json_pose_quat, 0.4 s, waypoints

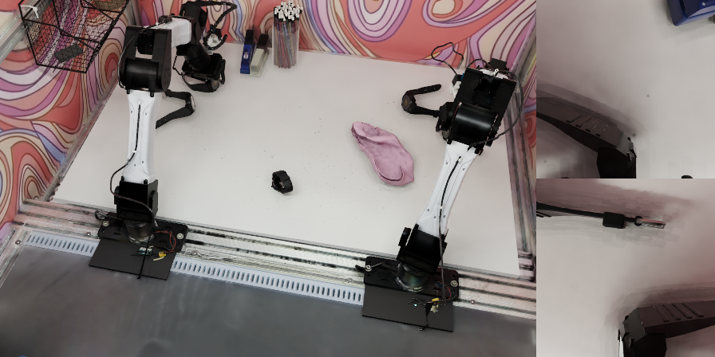R 446 -382 39, 36 22 -91, 22 -96 -14, 55. L 519 275 40, 36 -22 -91, -20 -97 15, 56. Camera -657 -123 1053, 63 13 -76, 20 -98 0
{"right": {"position": [0.446, -0.382, 0.039], "rotation": [0.093, -0.972, -0.096, -0.194], "gripper": 0.055}, "left": {"position": [0.519, 0.275, 0.040], "rotation": [0.094, 0.973, -0.084, 0.194], "gripper": 0.056}}

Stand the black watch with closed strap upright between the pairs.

{"right": {"position": [0.443, -0.379, 0.036], "rotation": [0.102, -0.972, -0.098, -0.189]}, "left": {"position": [0.516, 0.276, 0.034], "rotation": [0.097, 0.974, -0.083, 0.186]}}
